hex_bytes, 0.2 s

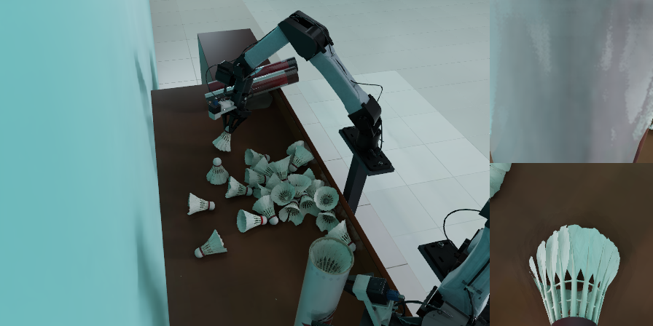R -57 791 1043, -32 90 -31, -67 2 74, 25. L 147 627 316, -88 7 47, 47 -4 88, 92. Camera 875, 0 68 74, 100 0 0

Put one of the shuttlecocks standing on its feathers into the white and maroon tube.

7FA7FB86380097F803C7F800805805800800800000
